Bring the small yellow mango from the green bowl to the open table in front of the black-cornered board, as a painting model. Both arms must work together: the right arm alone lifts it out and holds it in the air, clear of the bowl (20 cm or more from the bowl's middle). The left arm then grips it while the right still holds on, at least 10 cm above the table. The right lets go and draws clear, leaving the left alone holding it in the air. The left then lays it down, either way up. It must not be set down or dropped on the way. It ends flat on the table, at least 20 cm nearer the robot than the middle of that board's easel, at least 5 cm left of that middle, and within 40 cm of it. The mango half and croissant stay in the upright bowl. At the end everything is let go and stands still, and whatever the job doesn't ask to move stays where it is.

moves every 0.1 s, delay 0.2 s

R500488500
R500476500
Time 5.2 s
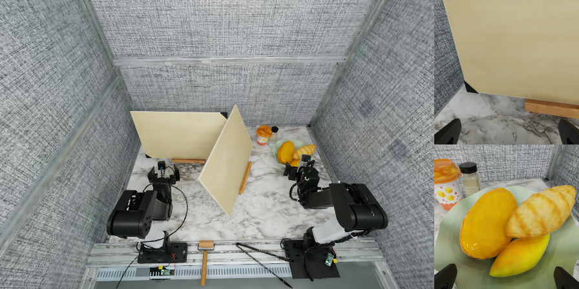C550 R600698380514533593599502484094 L429688374478512597597512521095

R501474505497495496460
R501476511493489491460
R501487512486482486476
R500495508481477483500
R497494504481473481500
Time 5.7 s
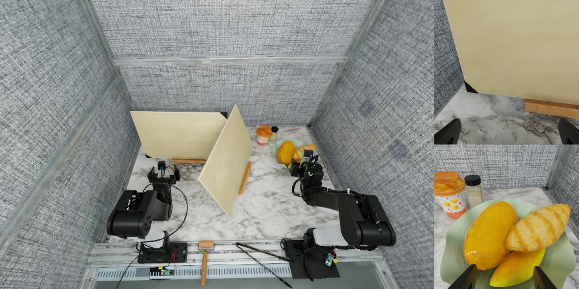C550 R601690382512534593599497488055 L429688374478512597597512521095

R494493502481470480500
R493498502479470479500
R493502502479471478500
R494510503477472478500
R496520501475474477500
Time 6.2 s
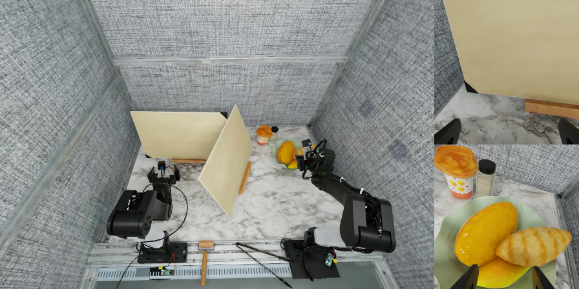C550 R604685387497550586595475518052 L429688374478512597597512521095

R498522499475474478500
R499519498476474478500
R499516496477472480500
R500514493478472480500
R500514489478471482500
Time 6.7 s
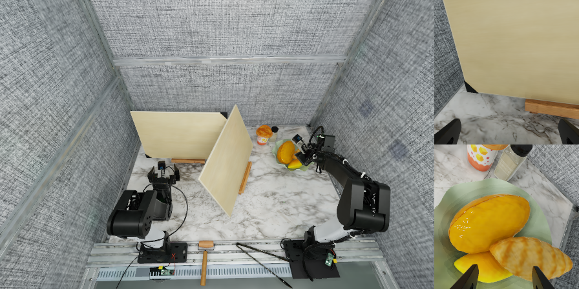C550 R605688392491572569575459552052 L429688374478512597597512521095

R499514486477470483500
R499513484477469485500
R499512482477468486500
R498512478477468488500
R498511476477467489500
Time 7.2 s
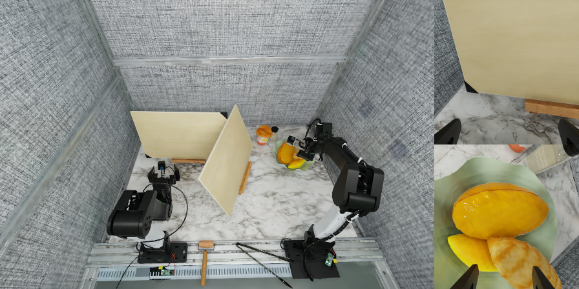C550 R606690394488586549543460581052 L429688374478512597597512521095

R497511474476467489500
R497511473476466489500
R496511475477469489500
R494512474478472490500
R494511476481478491500
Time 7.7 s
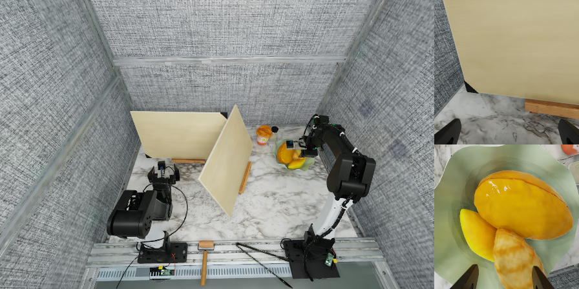C550 R608692393489596527504474596052 L429688374478512597597512521095

R496509478484482492500
R497506481487488495500
R498504484490492497500
R498502486492495499500
R497502487493497500500
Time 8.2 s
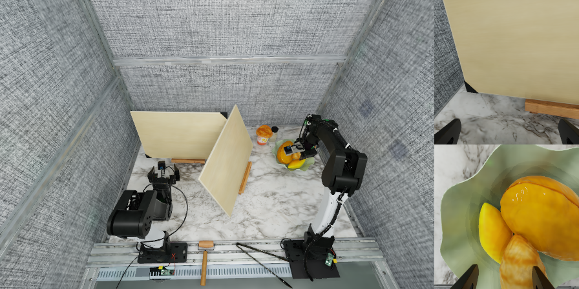C550 R607694391495599512480487597052 L429688374478512597597512521095

R497502488493498500500
R497502488493498500500
R497502489494498500500
R497502491495499501500
R498501494497499501500
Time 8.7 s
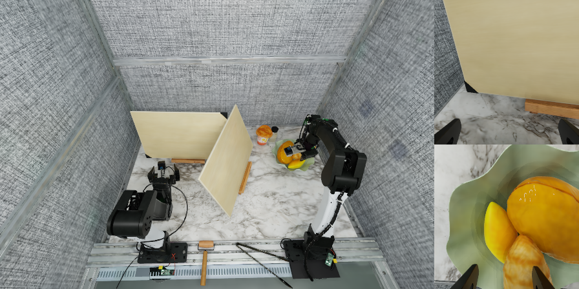C550 R607694389496600509478491597052 L429688374478512597597512521095

R499501497
hold
hold
hold
R500510500
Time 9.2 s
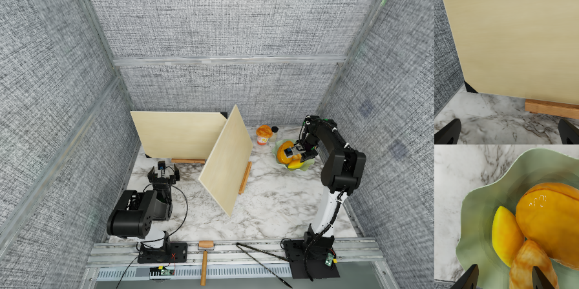C550 R606695387495600505477494597052 L429688374478512597597512521095

R501521499
R500530500
R500532501
R501520506
R500519507503500500500
R500518506
R499517503
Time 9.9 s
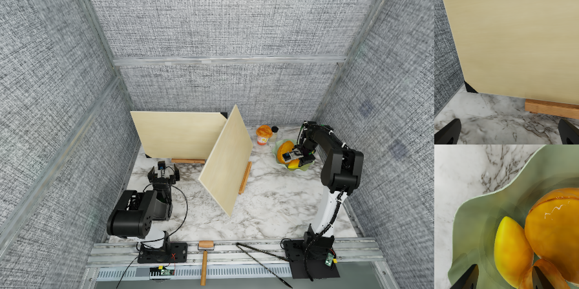C550 R606703386495600503477496597052 L429688374478512597597512521095

R499517502
R499516502
R499514502
R498514504
R497514505
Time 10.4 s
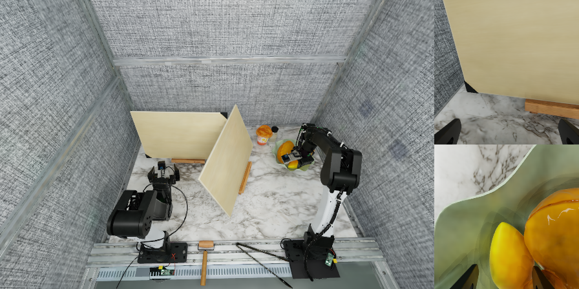C550 R606708387496600504476495597052 L429688374478512597597512521095

R497514505
R497514506
R497515506
R497513505
R497511504
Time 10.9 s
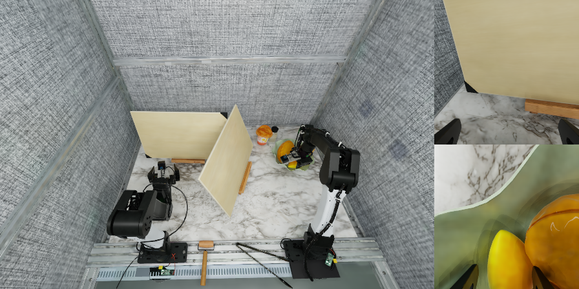C550 R606710388496600504476495597052 L429688374478512597597512521095

R498510503
R498509502
R498509502
R498509502
R498508501
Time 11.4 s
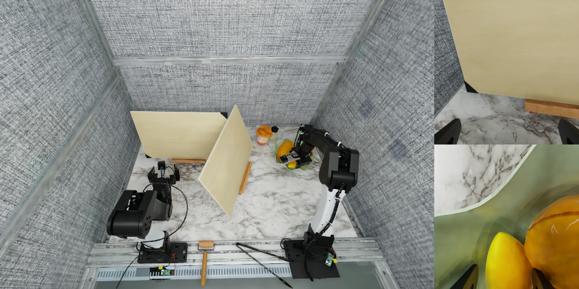C550 R606711388496600505476494597052 L429688374478512597597512521095

R498507500
R499506498
R499504497
R499503496
R499502495
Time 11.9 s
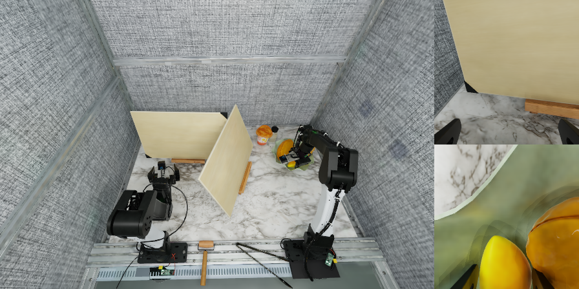C550 R606712390496600507476492597052 L429688374478512597597512521095

R499502494
R499501494
R499501494
R499501494
R499501495
R499501495
R499501495
R499501495
R499501495
R500501495
R500501496
R500501497
R500501498
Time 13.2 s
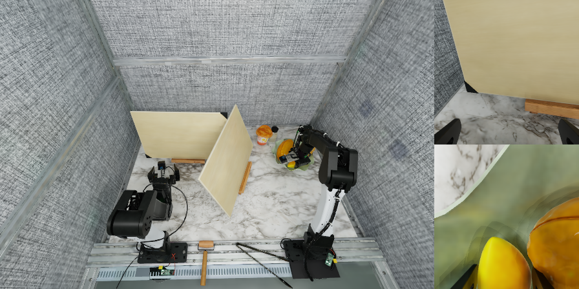C550 R605713390495600507476493597052 L429688374478512597597512521095

hold
R500502499500500500495
R501502499500500500495
R501502500500500499492
R502500502501500499492
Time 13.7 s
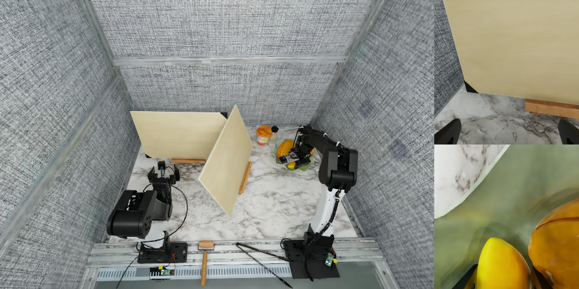C550 R605713389495600505476494597049 L429688374478512597597512521095

R502499503501500499492
R502498504502500499492
R502498504502500499492
R502498504502500499495
R502498504502500499495
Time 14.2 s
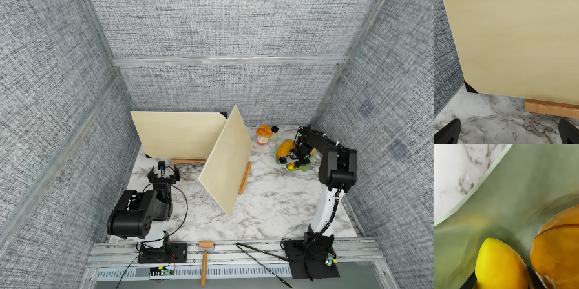C550 R605714388494600504476495597040 L429688374478512597597512521095

R502497504502500499506
R502498504
R502498504
R502498504
R502498504
R502498504
R502498504
R502498504
R502498504
R501498504
R501498504
R501498504
R501498503
R501498503
R501498503
R501498503
R501498502
R500498502
R500498502
R500498501
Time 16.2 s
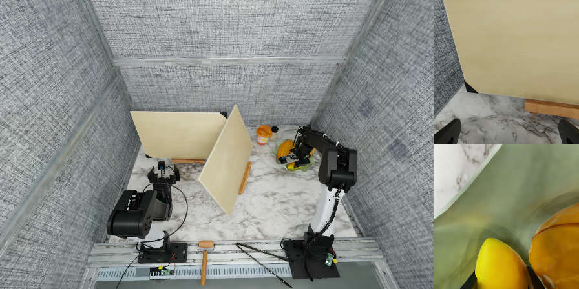C550 R605714388495600505476494597040 L429688374478512597597512521095

R500498501
R500498501
R498495500499500502500
R497491499498500504500
R493485496495500510500
R488482492492500516500
R484480485491501524500
R481479479491502529500
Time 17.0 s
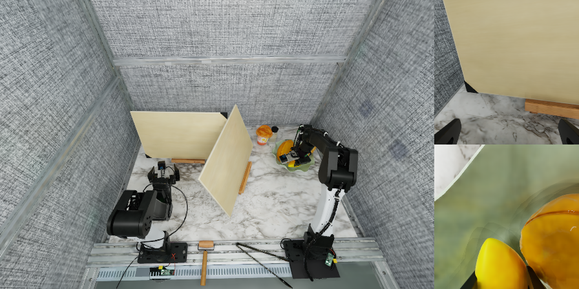C550 R605711390493600505477493597040 L429688374478512597597512521095

R477473476496506535500
R475466477501509539500
R465455479504510535500
R456442480505509529500
R441429484506508526500 L508489502502505500500
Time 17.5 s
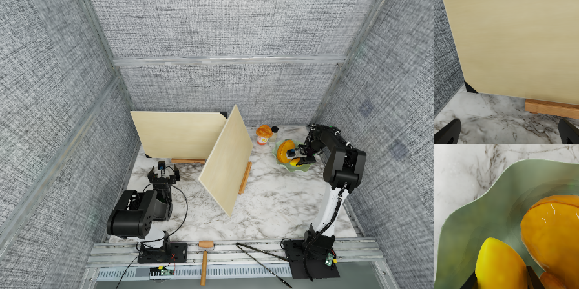C550 R604705386463593504488491599040 L429688374478512597597512521095

R431425484505508526500 L516479504503510500500
R425429480501508527500 L531458505506519499500
R425434479499509527500 L544443507507526499500
R426436479498509528500 L552435506506531500500
R428436480498509528500 L556439504503534501500
